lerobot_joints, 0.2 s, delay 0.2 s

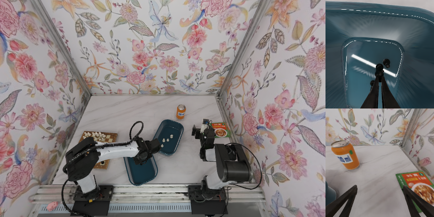R joints -2 89 16 53 4 -1, 369 -328 89, 94 -10 -34, -9 -99 3, 95. L joints -60 102 62 -50 -14 -88, 184 60 31, 21 12 -97, 46 -89 -1, 7. Camera -120 -60 882, 63 -1 -77, 0 -100 1
{"right_j1.pos": -2.0, "right_j2.pos": 88.5, "right_j3.pos": 15.6, "right_j4.pos": 52.6, "right_j5.pos": 3.8, "right_j6.pos": -0.5, "right_grip.pos": 100, "left_j1.pos": -60.5, "left_j2.pos": 102.4, "left_j3.pos": 62.2, "left_j4.pos": -49.8, "left_j5.pos": -13.7, "left_j6.pos": -87.7, "left_grip.pos": 8}

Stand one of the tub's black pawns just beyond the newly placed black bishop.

{"right_j1.pos": -2.0, "right_j2.pos": 88.5, "right_j3.pos": 15.6, "right_j4.pos": 52.6, "right_j5.pos": 3.8, "right_j6.pos": -0.5, "right_grip.pos": 100, "left_j1.pos": -60.4, "left_j2.pos": 96.5, "left_j3.pos": 62.3, "left_j4.pos": -50.3, "left_j5.pos": -13.7, "left_j6.pos": -88.0, "left_grip.pos": 4}
